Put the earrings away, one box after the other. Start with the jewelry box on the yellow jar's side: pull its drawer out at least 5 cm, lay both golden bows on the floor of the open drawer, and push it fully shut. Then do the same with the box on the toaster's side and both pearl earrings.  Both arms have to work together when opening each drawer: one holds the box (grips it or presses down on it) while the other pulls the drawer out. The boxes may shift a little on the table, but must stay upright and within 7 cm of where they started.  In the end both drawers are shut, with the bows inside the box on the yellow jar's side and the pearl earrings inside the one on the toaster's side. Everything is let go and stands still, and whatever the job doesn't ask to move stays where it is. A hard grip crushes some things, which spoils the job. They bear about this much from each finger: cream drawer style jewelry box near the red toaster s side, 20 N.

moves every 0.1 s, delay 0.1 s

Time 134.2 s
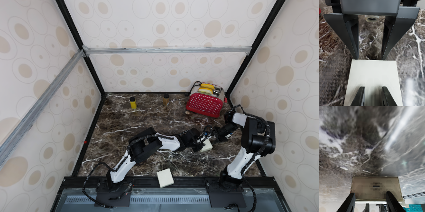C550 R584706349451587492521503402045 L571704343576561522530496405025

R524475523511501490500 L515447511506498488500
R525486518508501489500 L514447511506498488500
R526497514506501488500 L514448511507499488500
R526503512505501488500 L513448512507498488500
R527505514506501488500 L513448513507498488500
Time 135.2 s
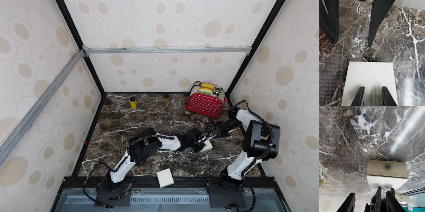C550 R586697353453588501520511403045 L572701342577561520529496404025

R510505504501499494500 L508465512506497491500
R506503501500499496500 L504483508504498495500
R502502499 L500499505
L498507502
L498508501
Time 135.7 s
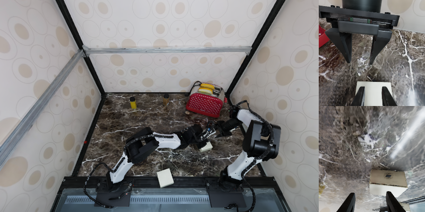C550 R589698355459591503521512403045 L575689344582551524529498404025

R498501499 L498508500
R498500499 L498508500
R499500499 L498508499
R499500499 L498508500
L498508500
R498501499 L498508500
R499500499 L498508500
L498508500
L498507500
L499506500
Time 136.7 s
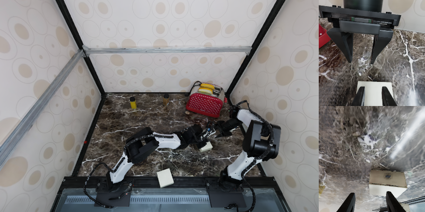C550 R590698355459591502521512403045 L575690344582551525530498405025

L499505500
L499505500
L500504500
L500503500
hold
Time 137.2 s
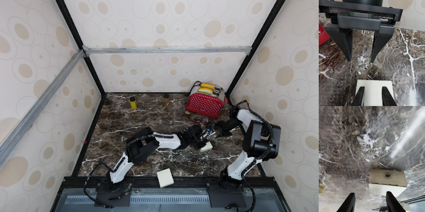C550 R589698355459591502521512403045 L575691344582552525530498405025

hold
hold
hold
hold
hold
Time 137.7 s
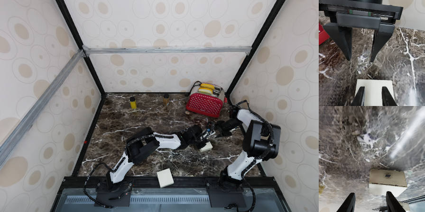C550 R589698355459591502521512403045 L575691344582552524530498405025

done
